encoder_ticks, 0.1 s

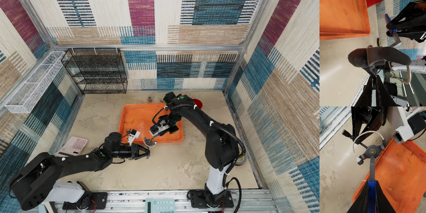R joints 28 105 92 -70 -29 -98, 286 -65 156, -16 48 -86, 81 56 16, 15. L joints -38 79 23 30 43 -58, 195 7 122, 10 -94 -33, -17 -34 92, 10. Camera -109 -63 869, 63 0 -78, -1 -100 -1
2364,3241,3089,1250,1721,933,15,1617,2948,2312,2391,2534,1391,10

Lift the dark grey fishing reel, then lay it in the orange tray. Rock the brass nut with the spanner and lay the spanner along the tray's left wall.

2364,3247,3113,1227,1721,839,0,1606,2946,2317,2397,2548,1396,0
